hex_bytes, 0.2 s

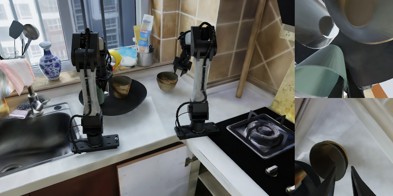R 181 592 1208, -19 93 32, 94 27 -22, 33. L -233 599 1034, 0 100 1, 96 0 -27, 5. Camera 898, 0 53 85, 100 0 0

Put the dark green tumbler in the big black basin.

7F180283E800800800A5E81C7EF8087FA808802FFF
